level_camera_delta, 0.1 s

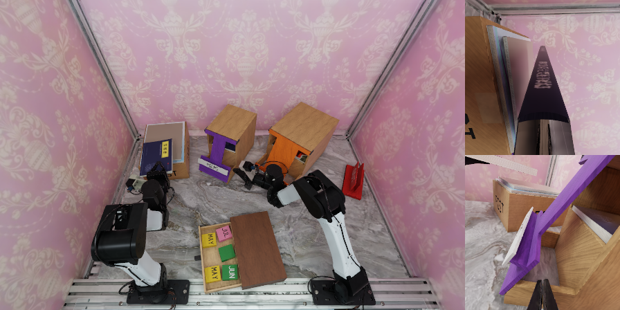R 15 811 576, -87 9 48, 45 -23 86, 0. L -293 718 539, -19 3 98, 1 -100 3, 11. Camera 885, 0 77 63, 100 0 0

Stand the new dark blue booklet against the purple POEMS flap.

R500500500500500500500 L500479502507500500489
